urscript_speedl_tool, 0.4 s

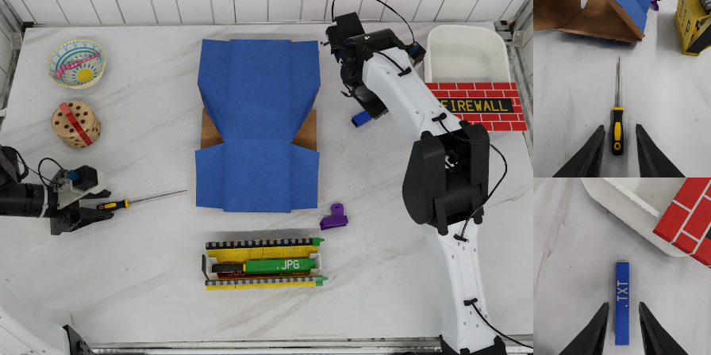R 232 803 526, 42 87 25, 53 -1 -84, 41. L -304 814 302, 74 65 17, 23 -1 -97, 41. Camera 846, 0 91 40, 100 0 0

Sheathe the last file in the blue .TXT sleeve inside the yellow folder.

speedl(in_tool([-0.009, 0.000, 0.025, 0.00, 0.00, 0.00]), a=5) # right
rq_move(141) # right
speedl(in_tool([-0.015, -0.001, 0.019, 0.00, 0.00, 0.00]), a=5) # left
rq_move(141) # left
